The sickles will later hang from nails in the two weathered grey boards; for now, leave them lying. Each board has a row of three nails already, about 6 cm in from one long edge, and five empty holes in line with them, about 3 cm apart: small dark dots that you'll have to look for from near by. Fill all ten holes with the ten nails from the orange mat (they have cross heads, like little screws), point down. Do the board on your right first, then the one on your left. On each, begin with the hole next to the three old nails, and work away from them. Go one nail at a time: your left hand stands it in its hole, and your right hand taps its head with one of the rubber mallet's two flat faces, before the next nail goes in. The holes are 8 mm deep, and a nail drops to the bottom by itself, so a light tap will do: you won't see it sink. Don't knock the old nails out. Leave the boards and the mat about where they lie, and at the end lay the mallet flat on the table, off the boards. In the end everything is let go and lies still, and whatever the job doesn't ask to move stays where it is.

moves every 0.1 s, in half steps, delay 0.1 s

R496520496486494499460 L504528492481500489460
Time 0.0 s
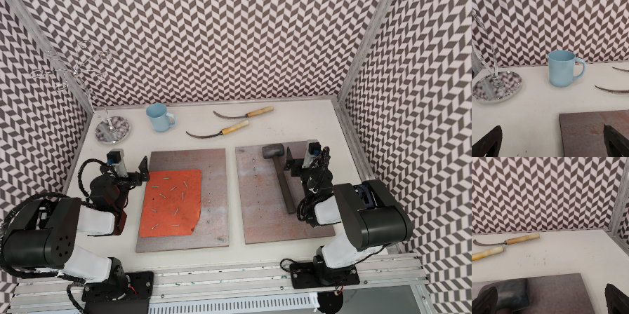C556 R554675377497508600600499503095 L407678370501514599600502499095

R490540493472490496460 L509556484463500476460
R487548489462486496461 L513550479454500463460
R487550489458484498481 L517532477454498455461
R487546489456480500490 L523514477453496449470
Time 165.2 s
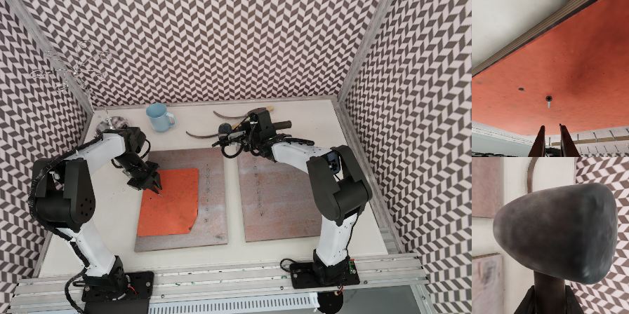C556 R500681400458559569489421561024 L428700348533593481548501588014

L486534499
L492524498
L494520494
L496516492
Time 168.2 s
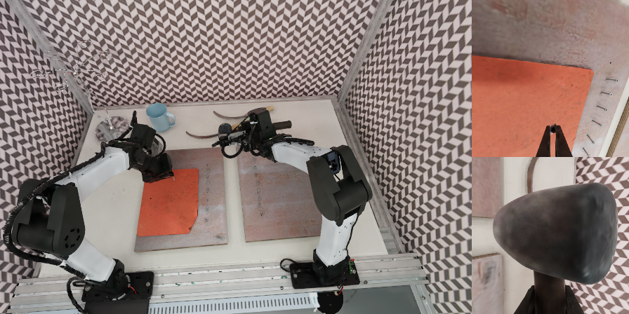C556 R500681400458559569489421561024 L442692362534590528592462511004

L567420594608564510497
L569418594611560512496
L569416594613558512497
L569428584606552510497
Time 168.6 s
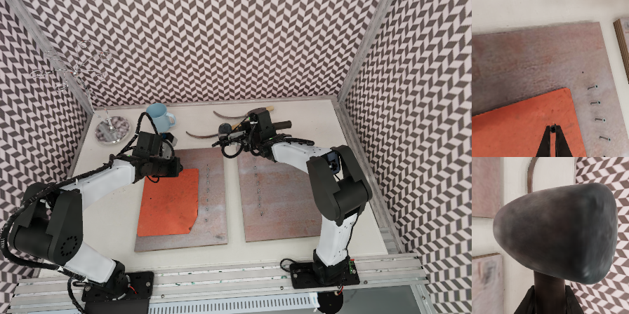C556 R500681400458559569489421561024 L449692369540578549591472470004

L570440576598546507497
L581476555572538502497
L590506533550534499497
L583506523536526496497
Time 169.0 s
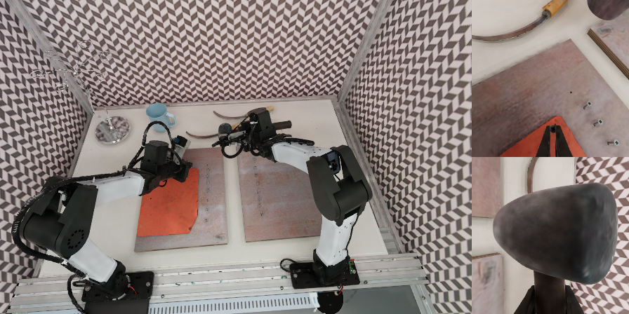C556 R500681400458559569489421561024 L458698373547566558583488446004

L571496520530520494497
L547484517522512493496
L529478516516508495496
L517480511510506495496
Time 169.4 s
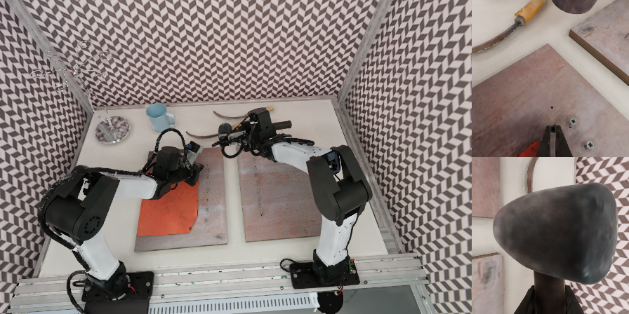C556 R500681400458559569489421561024 L465700374552560560579492439004

L516480509510504497496
L516480509510504497497
L516480509510504497497
L514480509508504496496
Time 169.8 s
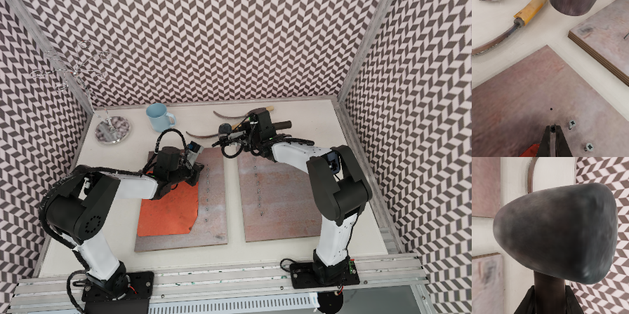C556 R500681400458559569489421561024 L465700374552560560579493439004

L512480509508504496496
L510480509506502496497
L510480509506502494496
L508482508506502496496
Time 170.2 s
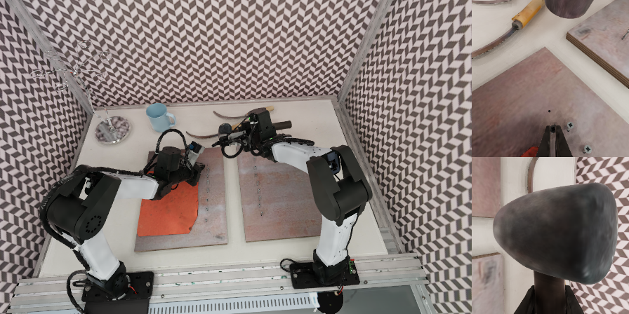C556 R500681400458559569489421561024 L466700374553559561578494438004

L506484506504502496497
L504488504
L504490504
L502492504
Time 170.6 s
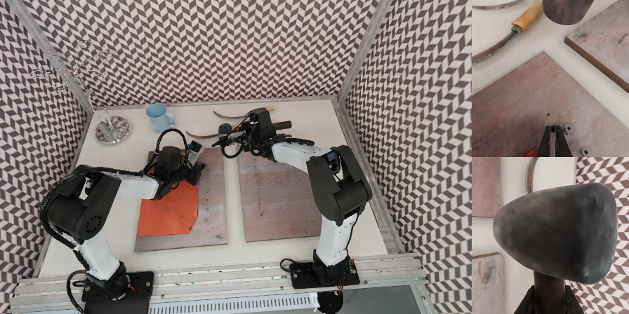C556 R500681400458559569489421561024 L467699375554558561578493437004

L502494504
L500496502
hold
hold
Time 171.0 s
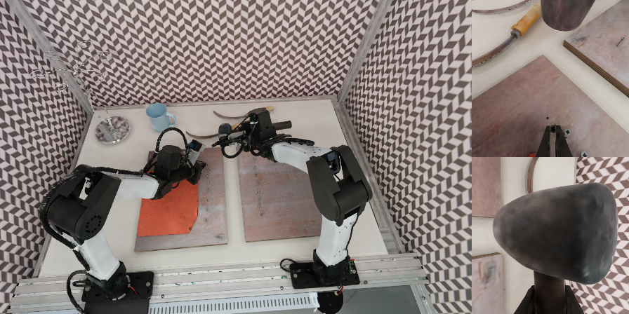C556 R500681400458559569489421561024 L467698375555557561577493437004

hold
L502502506
L505504514
L509508519
L509518519
L504524508
L500522504
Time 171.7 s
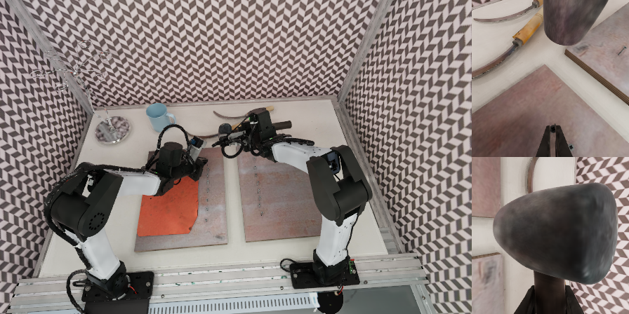C556 R500681400458559569489421561024 L469697379555556562577494437004

L500516500
L500514500
L500514498
L498514498
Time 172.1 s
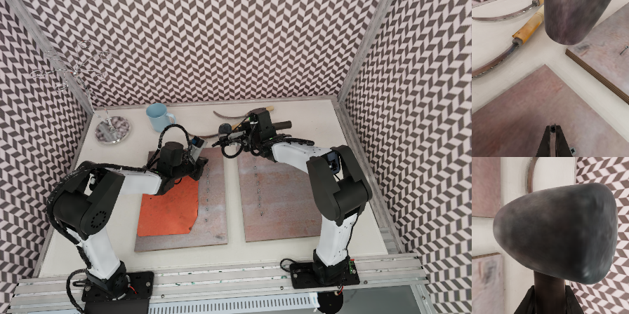C556 R500681400458559569489421561024 L469698379555556562577494437004

L498512498
L498508498
L500504498
hold
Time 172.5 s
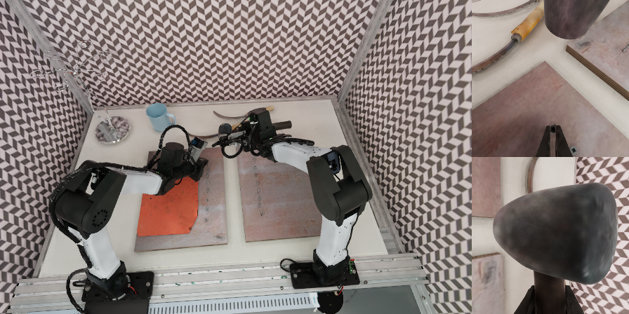C556 R500681400458559569489421561024 L469699379555557561577493437004

hold
L498506500498498500497
L498508500
L498510500496498500497
L500508500
L500506502
L500506502
